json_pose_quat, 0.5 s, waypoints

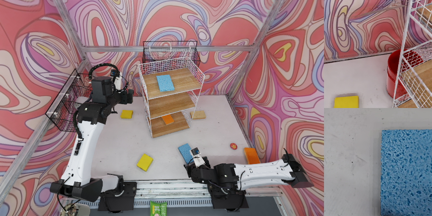R 113 -114 101, 64 33 -69, 42 -91 -5, 91. L 361 243 426, 88 -15 -44, -17 -99 0, 90. Camera -132 57 884, 64 -1 -77, -1 -100 0
{"right": {"position": [0.113, -0.114, 0.101], "rotation": [0.105, -0.901, -0.188, -0.376], "gripper": 0.091}, "left": {"position": [0.361, 0.243, 0.426], "rotation": [0.045, 0.847, -0.072, 0.525], "gripper": 0.090}}

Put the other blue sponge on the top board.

{"right": {"position": [0.114, -0.127, 0.095], "rotation": [0.075, -0.901, -0.195, -0.379]}, "left": {"gripper": 0.091}}
